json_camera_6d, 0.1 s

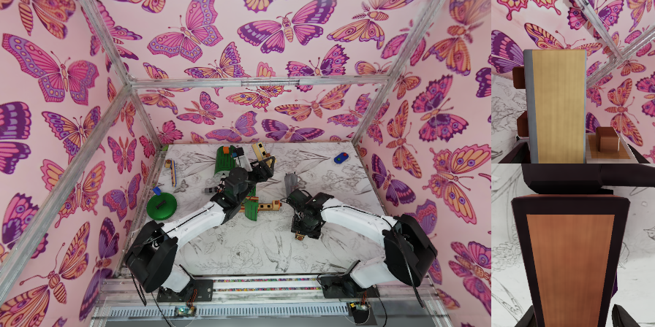R 233 286 837, 1 63 78, 97 19 -17, 57. L 74 -10 766, 57 -63 53, 57 -17 -81, 74. Camera 888, -1 -62 -78
{"right": {"position": [0.233, 0.286, 0.837], "rotation": [0.255, -0.755, 0.604, 0.967, 0.194, -0.167], "gripper": 0.057}, "left": {"position": [0.074, -0.010, 0.766], "rotation": [-0.596, -0.760, -0.259, 0.566, -0.169, -0.807], "gripper": 0.074}}

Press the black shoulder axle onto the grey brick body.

{"right": {"position": [0.231, 0.285, 0.838], "rotation": [0.258, -0.753, 0.605, 0.966, 0.202, -0.161], "gripper": 0.057}, "left": {"position": [0.075, -0.010, 0.766], "rotation": [-0.596, -0.760, -0.258, 0.565, -0.168, -0.808], "gripper": 0.033}}
